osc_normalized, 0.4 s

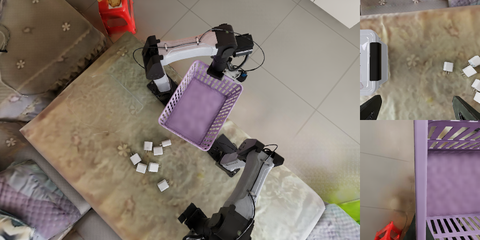R -206 -75 207, 3 17 -99, 95 30 8, 3. L 277 269 300, 46 -1 -89, -3 -100 0, 92. Camera 128 47 987, -10 -11 -99, -74 67 0

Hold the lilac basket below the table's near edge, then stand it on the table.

[-0.198, -0.196, 0.001, -0.003, 0.005, 0.214, 1.00, 0.018, -0.028, -0.026, -0.016, -0.015, -0.051, -1.00]
